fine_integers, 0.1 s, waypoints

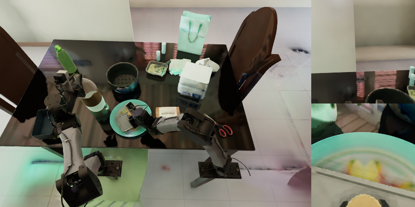R 297 178 45, 58 65 -50, 74 -67 -1, 30. L 326 379 356, 99 -9 11, -9 -100 0, 25. Camera -162 10 923, 52 2 -85, 2 -100 -1
29717,17823,4486,-22044,-9767,-12733,2977,32628,37892,35622,20542,-932,22937,2476

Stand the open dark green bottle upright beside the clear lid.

29519,17825,4354,-22065,-9874,-12611,2465,32659,38101,35541,20677,-771,22841,0
